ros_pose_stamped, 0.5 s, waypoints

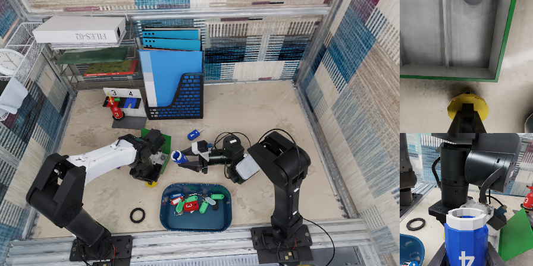R 253 24 137, 0 100 0, 99 0 12, 40. L 227 150 38, 2 -2 -100, -33 -94 1, 12. Camera -148 -19 889, 56 -3 -83, -6 -100 0
right_pose: {position: {x: 0.2528, y: 0.0241, z: 0.1372}, orientation: {x: -0.470, y: -0.528, z: -0.529, w: 0.469}}
right_gripper: {position: 0.0399}
left_pose: {position: {x: 0.2271, y: 0.1496, z: 0.0375}, orientation: {x: 0.986, y: -0.169, z: 0.009, w: 0.008}}
left_gripper: {position: 0.0117}

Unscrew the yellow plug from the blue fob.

right_gripper: {position: 0.0000}
left_pose: {position: {x: 0.2251, y: 0.1515, z: 0.0349}, orientation: {x: 0.986, y: -0.169, z: 0.005, w: 0.004}}
left_gripper: {position: 0.0321}
